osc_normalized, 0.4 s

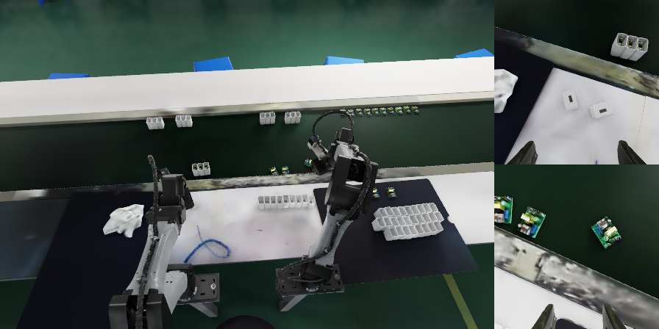R 418 -309 89, 41 19 -89, 41 -91 -1, 40. L 269 232 178, 62 22 -75, 33 -94 -1, 66. Camera -157 8 984, 56 -3 -83, -7 -100 -1

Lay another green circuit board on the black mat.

[0.152, 0.320, -0.003, -0.048, 0.116, -0.001, 0.15, 0.000, 0.000, 0.000, 0.000, 0.000, 0.000, -0.44]
